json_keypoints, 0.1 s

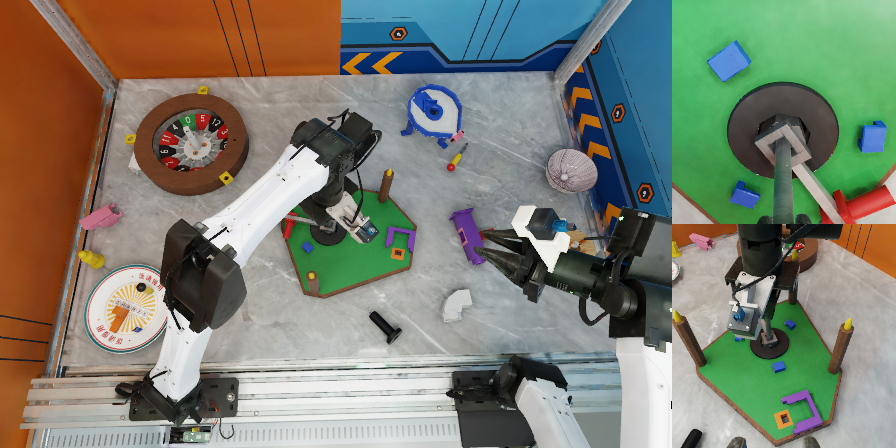R 212 -213 273, 50 76 -42, 84 -55 1, 24. L 337 25 105, -1 -1 -100, -70 72 0, 10. Camera 33 21 837, 36 -1 -93, -3 -100 0
{"right": {"points": [152.1, -303.7, 323.8, 193.6, -200.7, 273.3, 230.5, -224.8, 273.7]}, "left": {"points": [337.6, 26.1, 225.5, 326.2, 35.8, 105.4, 347.2, 14.2, 105.5]}}

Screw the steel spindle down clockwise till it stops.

{"right": {"points": [152.0, -303.5, 324.0, 193.3, -200.3, 273.5, 230.6, -224.7, 274.0]}, "left": {"points": [339.1, 26.2, 223.3, 333.7, 37.2, 103.3, 344.6, 14.0, 103.4]}}
